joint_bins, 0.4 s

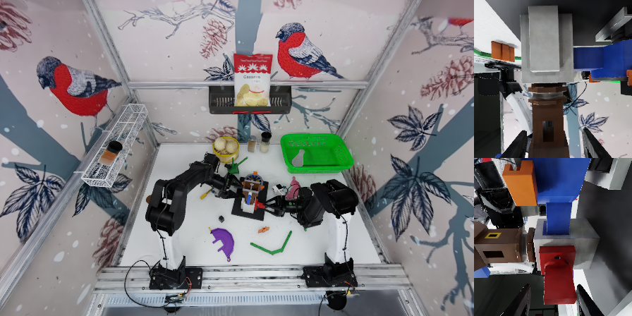R joints 13 124 30 82 -74 77, 281 -71 64, 4 100 -5, 0 -5 -100, 45. L joints -17 110 77 -45 65 -101, 317 50 138, -19 -89 -42, 98 -22 2, 52. Camera -127 74 901, 65 -1 -76, -1 -100 1

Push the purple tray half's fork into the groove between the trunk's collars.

123 117 116 123 137 122 125 133 131 136 109 129 143 142
